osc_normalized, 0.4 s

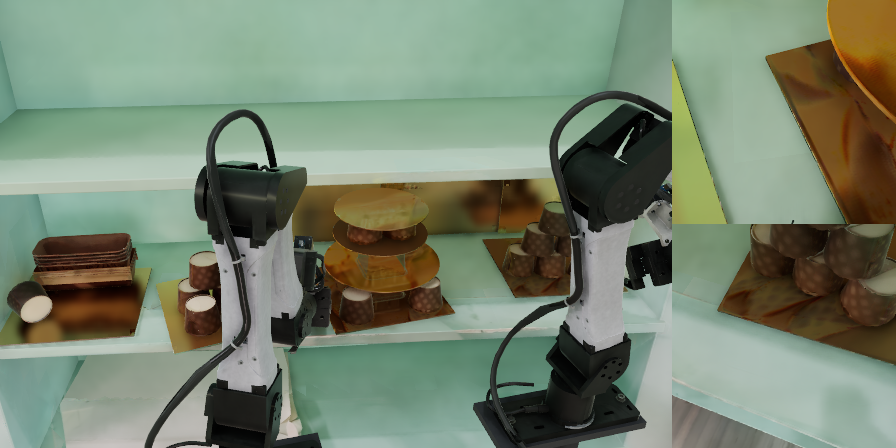R 142 -411 141, 77 14 -62, 17 -98 -1, 91. L 336 84 30, 84 -29 -46, -32 -95 -1, 0. Camera -571 253 680, 85 -21 -48, -24 -97 0

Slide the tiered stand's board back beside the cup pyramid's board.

[0.000, 0.000, 0.000, 0.000, 0.000, 0.000, -1.00, 0.208, 0.005, -0.037, -0.011, -0.002, -0.024, 1.00]
